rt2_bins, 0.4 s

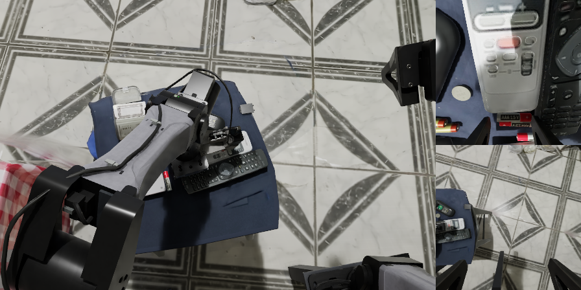R 283 -275 321, 48 -2 -87, 1 -100 3, 92. L 305 62 13, 4 5 -100, -99 -13 -4, 48. Camera 97 31 716, 31 -5 -95, -17 -98 0

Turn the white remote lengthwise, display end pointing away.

0 128 128 128 128 128 128 0 136 122 124 129 128 128 123
